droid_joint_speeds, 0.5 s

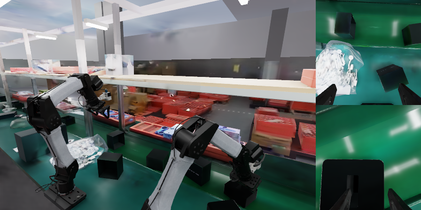R joints -32 118 83 -26 -4 -7, 428 -485 58, 45 -20 -87, -42 -91 0, 58. L joints 14 76 97 -84 6 12, 272 281 314, 46 2 -89, 1 -100 -2, 95. Camera -316 -467 593, 83 51 -24, 53 -85 0

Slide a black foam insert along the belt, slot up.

[0.01, 0.05, -0.04, 0.09, -0.01, 0.00, 0.54, 0.00, 0.00, 0.00, 0.00, 0.00, 0.00, 0.00]
